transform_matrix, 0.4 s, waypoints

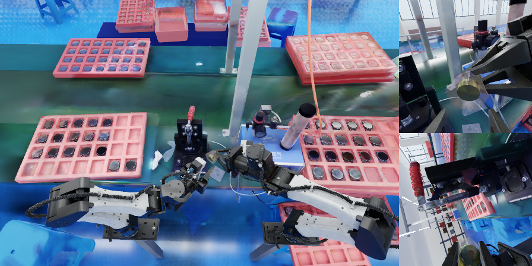R 220 -19 226, 55 76 -36, -35 -19 -92, 22. L 183 22 214, 80 -60 -6, -60 -80 -4, 46. Camera -196 35 978, 56 2 -83, 3 -100 0
right matrix: 0.761 -0.349 0.547 0.220 -0.628 -0.186 0.755 -0.019 -0.162 -0.919 -0.361 0.226; gripper: 0.022
left matrix: 0.024 -0.598 0.801 0.183 -0.071 -0.800 -0.596 0.022 0.997 -0.043 -0.062 0.214; gripper: 0.046

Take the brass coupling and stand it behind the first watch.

right matrix: 0.760 -0.350 0.547 0.221 -0.629 -0.184 0.756 -0.019 -0.163 -0.919 -0.360 0.226; gripper: 0.019
left matrix: 0.007 -0.603 0.798 0.194 -0.020 -0.798 -0.602 0.010 1.000 -0.011 -0.018 0.226; gripper: 0.044
